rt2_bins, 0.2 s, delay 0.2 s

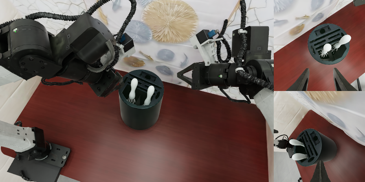R 293 -110 277, 23 75 -62, 64 -59 -49, 0. L 215 66 298, 44 -33 -84, -59 -81 1, 46. Camera -28 -64 717, 46 13 -88, 27 -96 0

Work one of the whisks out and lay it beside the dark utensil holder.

0 128 130 128 130 129 132 255 127 124 128 128 128 126 134
